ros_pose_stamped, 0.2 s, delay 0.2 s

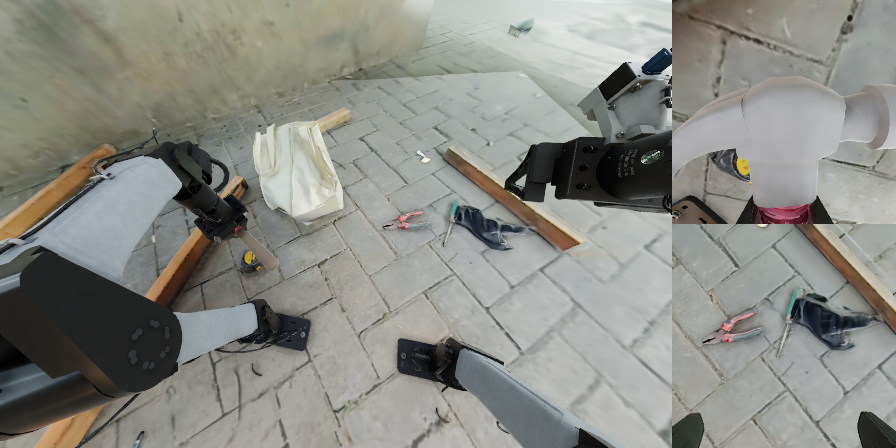R 277 -255 305, 48 -1 -88, -1 -100 1, 92. L 212 332 118, 1 6 -100, 84 -54 -2, 26. Camera 53 1 551, 44 16 -89, 17 -98 -9
right_pose: {position: {x: 0.2765, y: -0.2554, z: 0.3049}, orientation: {x: 0.969, y: -0.004, z: 0.248, w: 0.004}}
right_gripper: {position: 0.0922}
left_pose: {position: {x: 0.2124, y: 0.3318, z: 0.1177}, orientation: {x: -0.878, y: -0.479, z: -0.019, w: 0.021}}
left_gripper: {position: 0.0256}

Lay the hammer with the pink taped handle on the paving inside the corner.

right_pose: {position: {x: 0.2766, y: -0.2554, z: 0.3050}, orientation: {x: 0.969, y: -0.004, z: 0.248, w: 0.004}}
left_pose: {position: {x: 0.2187, y: 0.3920, z: 0.1273}, orientation: {x: -0.914, y: -0.403, z: -0.033, w: 0.019}}
left_gripper: {position: 0.0000}
